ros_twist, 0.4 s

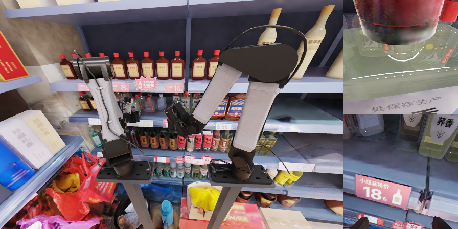R 262 10 50, 89 11 -44, 15 -99 6, 69. L 371 281 32, 93 -21 -29, -19 -98 8, 58. Camera -257 6 420, 84 6 -53, 5 -100 -3

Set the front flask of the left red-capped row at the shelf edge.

right_twist: {linear: {x: 0.085, y: 0.253, z: -0.052}, angular: {x: -0.17, y: -0.10, z: -0.10}}
right_gripper: {position: 0.069}
left_twist: {linear: {x: 0.010, y: 0.265, z: 0.007}, angular: {x: -0.01, y: -0.05, z: 0.18}}
left_gripper: {position: 0.048}
